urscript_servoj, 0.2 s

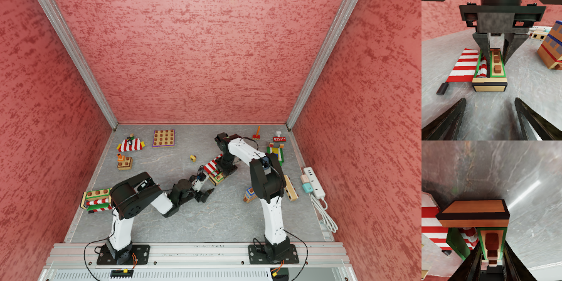R joints 24 124 96 -65 -9 74, 354 -114 31, -11 13 -99, -77 -64 0, 31. L joints -47 117 34 60 3 1, 304 -31 24, 60 -71 -38, -77 -64 -1, 81. Camera -122 -36 893, 63 -1 -77, -1 -100 1
servoj([0.4194, 2.1590, 1.6836, -1.1350, -0.1641, 1.2960]) # right
rq_move(169) # right
servoj([-0.8203, 2.0356, 0.5918, 1.0538, 0.0484, 0.0238]) # left
rq_move(31) # left

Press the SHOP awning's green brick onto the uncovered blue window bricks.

servoj([0.4181, 2.1771, 1.6793, -1.1376, -0.1584, 1.2924]) # right
rq_move(207) # right
servoj([-0.7635, 1.8486, 0.6526, 0.7476, 0.0440, 0.0282]) # left
rq_move(30) # left
